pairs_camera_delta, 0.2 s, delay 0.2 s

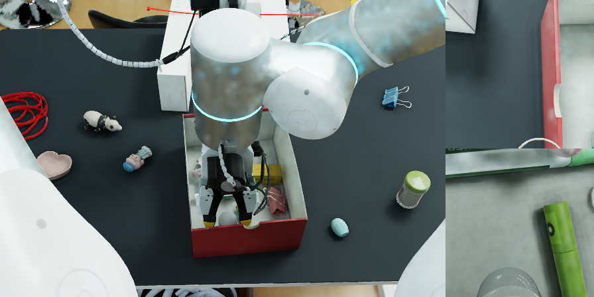R 7 136 901, -2 62 78, 100 -4 5, 49. L -25 -150 955, -2 62 78, 10 78 -62, 26. Camera 843, 1 -62 -78

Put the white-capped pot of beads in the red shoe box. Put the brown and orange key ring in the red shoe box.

R: position x=+4 y=-17 z=-14 rotation rx=+0.1 ry=+0.2 rz=+0.2 grip=+1 | L: position x=+0 y=+0 z=+0 rotation rx=-0.1 ry=+0.0 rz=+0.1 grip=-26
